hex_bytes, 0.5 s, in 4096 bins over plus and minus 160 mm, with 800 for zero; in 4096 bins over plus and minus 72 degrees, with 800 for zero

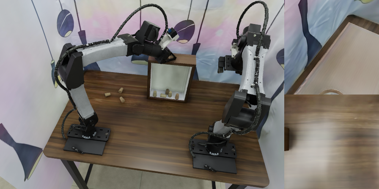R 386 588 679, 5 89 44, 99 1 -12, 91. L 140 574 775, 79 51 34, 40 -1 -92, 35. Camera 860, 0 73 68, 100 0 0

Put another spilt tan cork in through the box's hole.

8047FF7FC80080080003B7F775440688076E67A9F0
